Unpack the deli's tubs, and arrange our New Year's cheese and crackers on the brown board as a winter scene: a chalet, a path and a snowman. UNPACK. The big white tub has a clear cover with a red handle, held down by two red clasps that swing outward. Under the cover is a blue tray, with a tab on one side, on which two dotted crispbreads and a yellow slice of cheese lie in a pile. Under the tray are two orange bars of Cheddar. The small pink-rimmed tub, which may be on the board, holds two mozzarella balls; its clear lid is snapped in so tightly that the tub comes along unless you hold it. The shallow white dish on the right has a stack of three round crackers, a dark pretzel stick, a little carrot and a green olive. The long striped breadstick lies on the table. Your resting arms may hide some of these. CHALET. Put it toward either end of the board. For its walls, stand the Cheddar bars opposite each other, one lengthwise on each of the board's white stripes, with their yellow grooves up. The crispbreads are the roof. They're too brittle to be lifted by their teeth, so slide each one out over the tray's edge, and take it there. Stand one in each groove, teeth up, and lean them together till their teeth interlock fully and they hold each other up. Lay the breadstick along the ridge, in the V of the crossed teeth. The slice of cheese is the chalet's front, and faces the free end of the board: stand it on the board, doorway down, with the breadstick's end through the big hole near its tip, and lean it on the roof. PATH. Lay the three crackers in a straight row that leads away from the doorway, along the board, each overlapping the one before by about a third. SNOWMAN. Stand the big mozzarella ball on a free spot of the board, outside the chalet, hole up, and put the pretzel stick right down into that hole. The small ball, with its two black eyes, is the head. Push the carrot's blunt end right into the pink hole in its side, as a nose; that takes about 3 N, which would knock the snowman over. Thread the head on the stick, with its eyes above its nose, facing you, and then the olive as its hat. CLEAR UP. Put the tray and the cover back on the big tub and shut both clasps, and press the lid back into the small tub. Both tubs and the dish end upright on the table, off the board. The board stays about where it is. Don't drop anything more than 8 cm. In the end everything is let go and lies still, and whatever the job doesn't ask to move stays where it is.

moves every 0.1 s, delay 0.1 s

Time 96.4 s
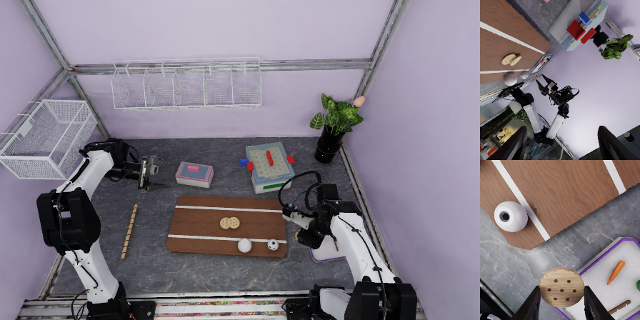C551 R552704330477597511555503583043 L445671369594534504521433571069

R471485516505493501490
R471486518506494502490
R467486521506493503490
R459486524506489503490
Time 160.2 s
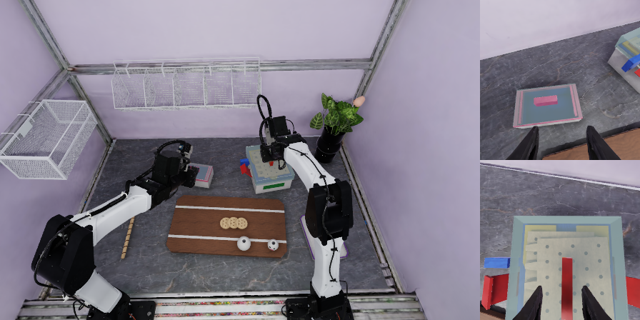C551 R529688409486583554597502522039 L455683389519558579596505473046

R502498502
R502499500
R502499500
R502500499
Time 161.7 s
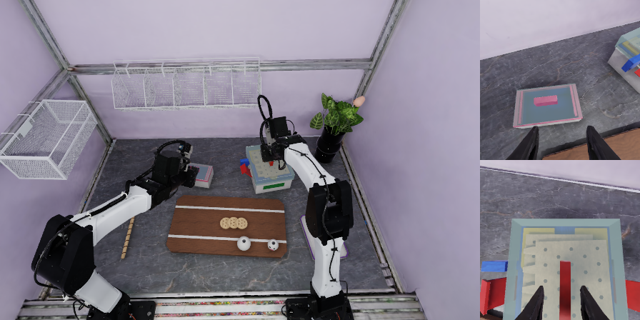C551 R530690410486582555598502522036 L455683389519558579596505473046

R501507502
R500507502
R499508501
R500509501
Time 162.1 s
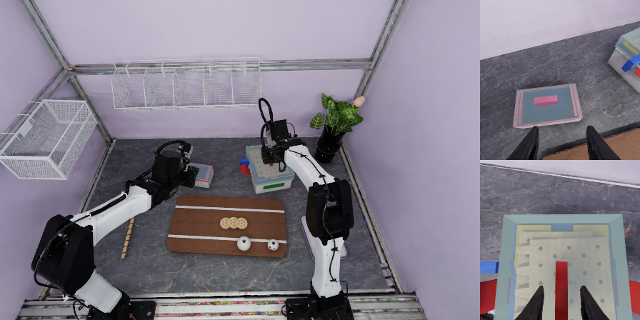C551 R531693410486582555598502521036 L455683389519558579596505473046

R499507500
R499504501
R499502501
hold
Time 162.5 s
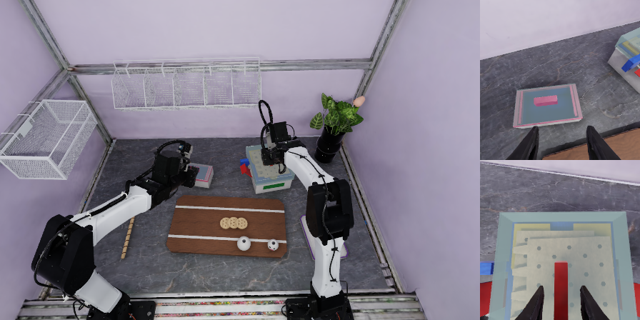C551 R531694410486582556598502521036 L455683389519558579596505473046

R499502500
R499502499
R500503499
R500502499
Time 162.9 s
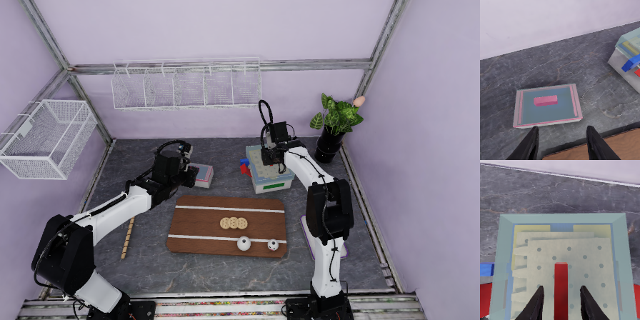C551 R531694410486582556598502521036 L455683389519558579596505473046

hold
hold
hold
R499499500500500500464
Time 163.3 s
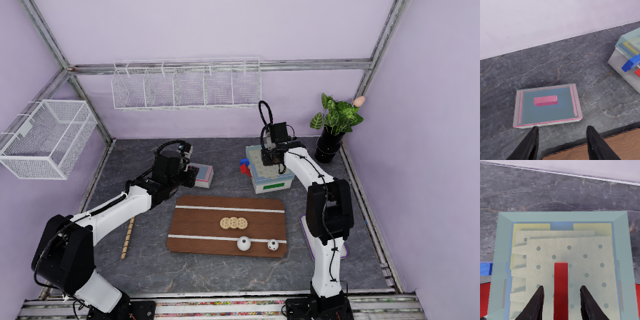C551 R531695410486582556598502521036 L455683389519558579596505473046

R499500500500500500464
R500500500500500500485
R500500500500500499489
R500500500500500499489
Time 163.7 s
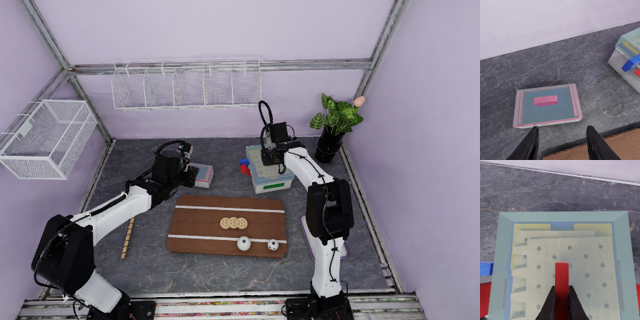C551 R530695410486582556598502521012 L455683389519558579596505473046

R500500500500500500489
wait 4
R500485500
R501470500
R502459499
R502451499
R503452497
R505453495
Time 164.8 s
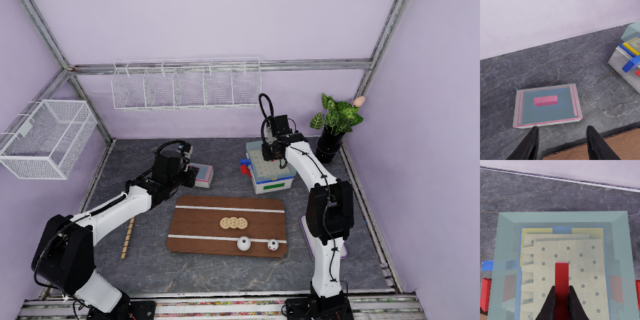C551 R531686410486583555598502521012 L455683389519558579596505473046

R504463496
R504472499
R502481500503500500490
R501483501504500500490
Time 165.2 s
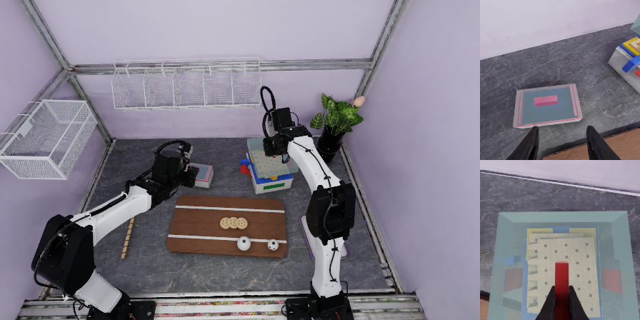C551 R532680408487584553598502521012 L455683389519558579596505473046

R501481504505500501490
R500480505506500501490
R500480505506500501490
R500482505505500501490
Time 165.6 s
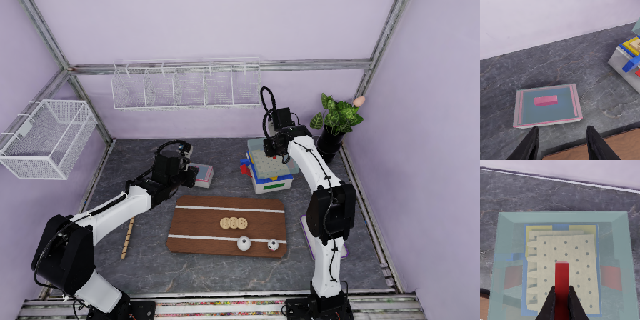C551 R532680408487584552598502521012 L455683389519558579596505473046

R500486503504500501490
R501489502503500500490
R501494501
R500498501
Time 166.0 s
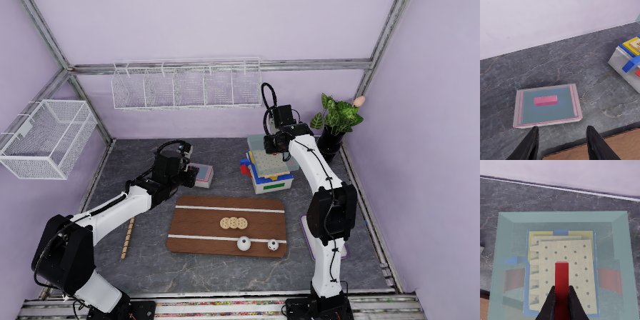C551 R532676409487582555598502521012 L455683389519558579596505473046

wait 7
R508495490
R516488479500501500490
R524483469
R522485472499502501490
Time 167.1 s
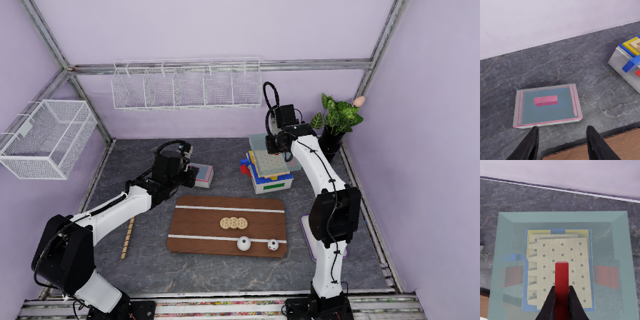C551 R534673406488582557598501520012 L455683389519558579596505473046

R521487471
R520495469496501500490
R522501463493500500490
R517504469492500500490
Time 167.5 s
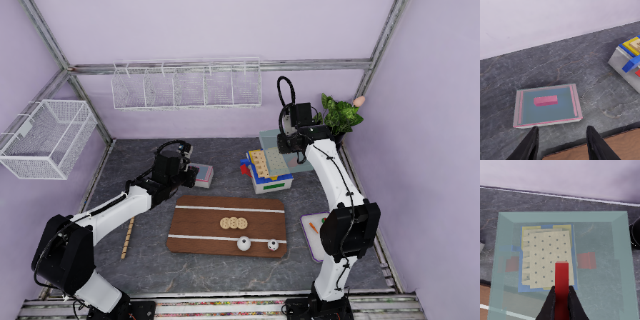C551 R542664400489578561599500517012 L455683389519558579596505473046

R520503471493500501490
R523505471494500501490
R528507467493500501490
R520509473493500501490
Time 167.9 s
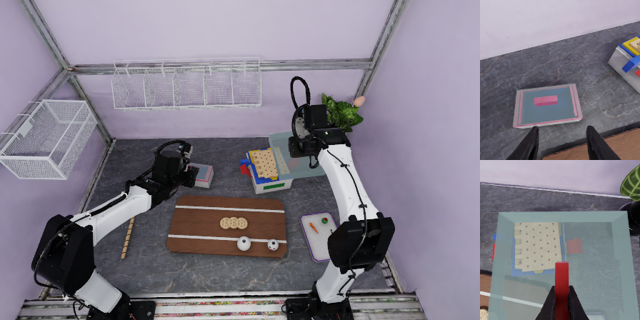C551 R552660391492579560599500513012 L455683389519558579596505473046

R521512479494499502490
R525518483494499502490
R531524482493499502490
R523521487494500502490
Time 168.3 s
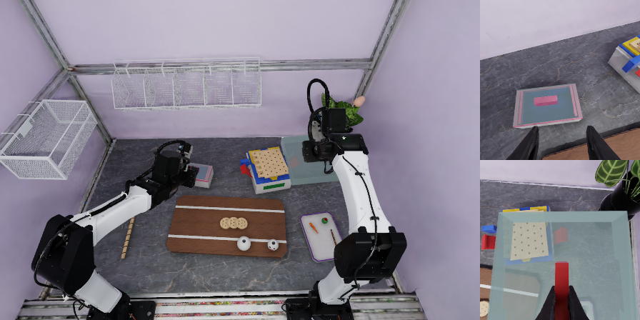C551 R562659385494580560599499510012 L455683389519558579596505473046

R520523493495499502490
R520526500497498503490
R526531503497498504490
R523527504498499503490
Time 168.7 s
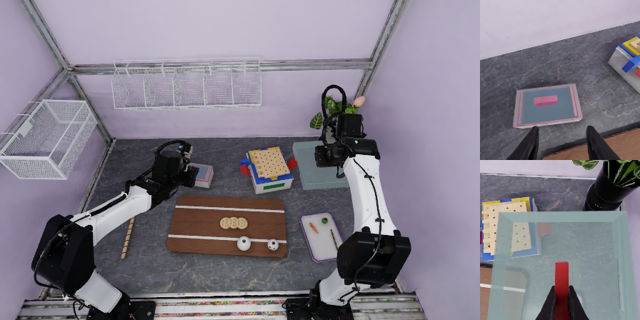C551 R572663382497582558600499507012 L455683389519558579596505473046

R520528513498499503490
R517533521499497503490
R519541526498497504490
R518541523497498504490
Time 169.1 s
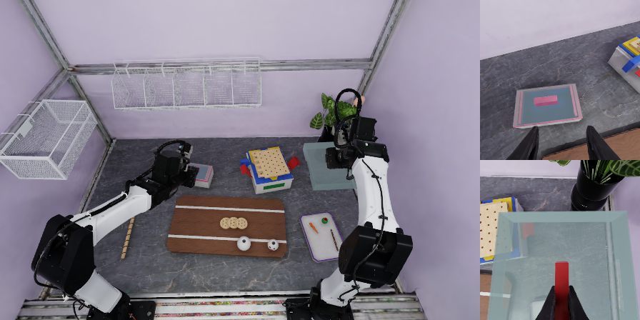C551 R582666385499580559600498504012 L455683389519558579596505473046

R519543522496499504490
R517542523497498504490
R516541524497498505490
R512549520498498505490
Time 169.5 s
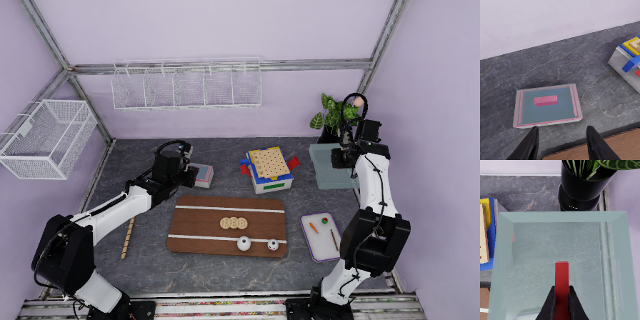C551 R590674391500581558600498502012 L455683389519558579596505473046

R506552516499498504490
R499549511500497504490
R495548508498497504490
R495545507498497505490
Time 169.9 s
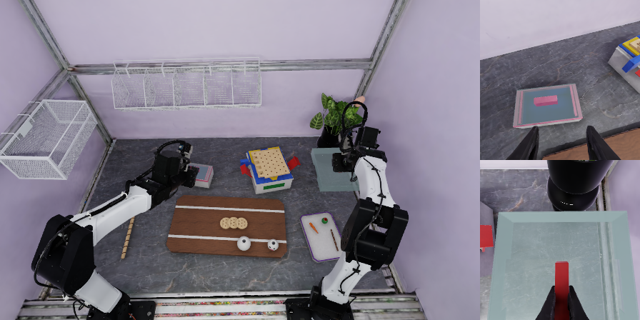C551 R593684394501581558600498502012 L455683389519558579596505473046

R495544506498497504490
R494545504498497505490
R494546502497497505490
R494547502497497505490
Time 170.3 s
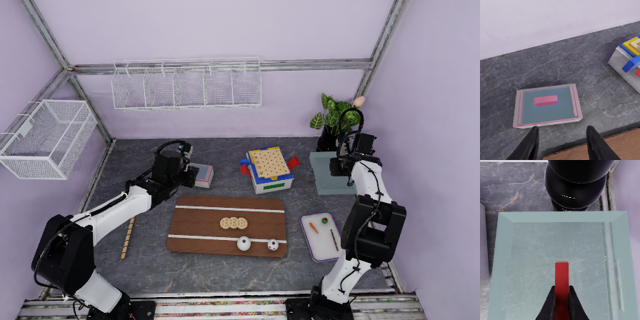C551 R594691395500581559600498502012 L455683389519558579596505473046

R494547502497498505490
R494545501497498505490
R494542500497498505490
R494538500497498505490
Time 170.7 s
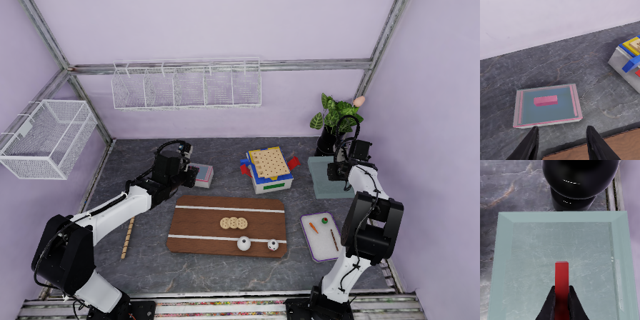C551 R594698395500581559600498502012 L455683389519558579596505473046

R493532500497498505490
R493531499497498505490
R493532498497498505490
R492535497496498505490
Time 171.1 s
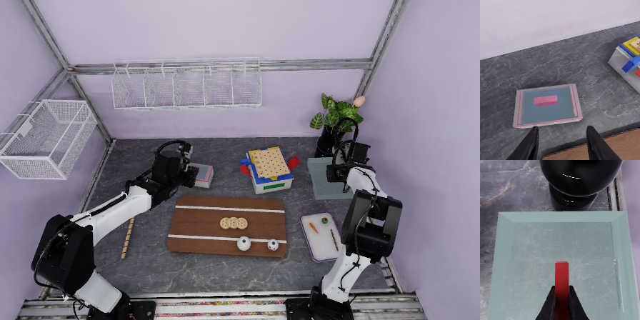C551 R594701396501580560600498502012 L455683389519558579596505473046

R492537496495498505490
R492537496495498506490
R492533495495498506490
R492530495496498505490
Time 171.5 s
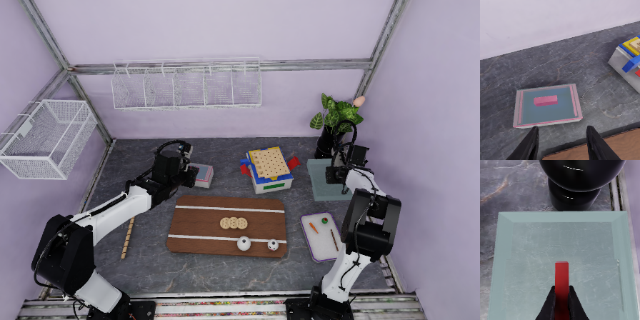C551 R594705396501580560600497502012 L455683389519558579596505473046

R492527495496498505490
R492526495496498505490
R492525495496498506490
R492525495495498506490
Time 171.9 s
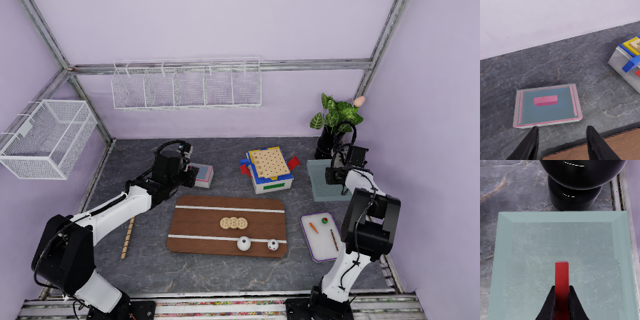C551 R594706397500580560600497503012 L455683389519558579596505473046

R492523494495498505490
R494516495496499504490
R497507497
hold
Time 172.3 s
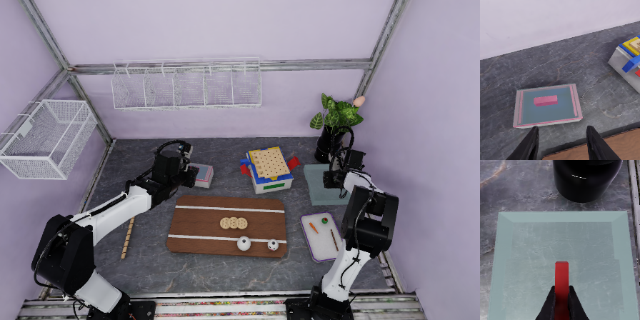C551 R592711395496582557600502504012 L455683389519558579596505473046

hold
hold
hold
R500501499499500500530 L514501503499496500500
R500501499499500500530 L528501506499492500500
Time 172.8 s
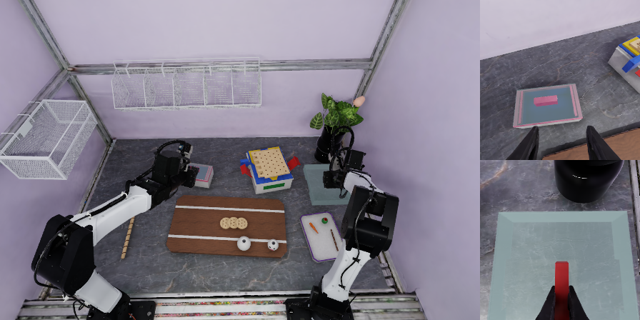C551 R592711395496582557600502504015 L455683389519558579596505474046

R500501499499500500524 L540502510498488500500
L534503508498489500500
R500501498 L527504509498487500500
R501501498 L525505509499485501500
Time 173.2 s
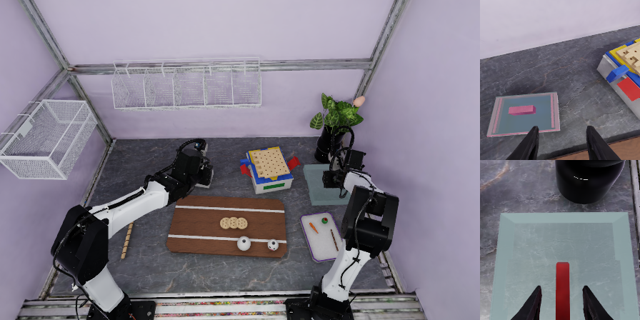C551 R592711395495582558600503505041 L469683391515558580597505478046

R500501498 L532504512500483501500
R501501499 L528506507500486501500
R501501498 L527507505500486501500
R500502498 L525506507501485502500
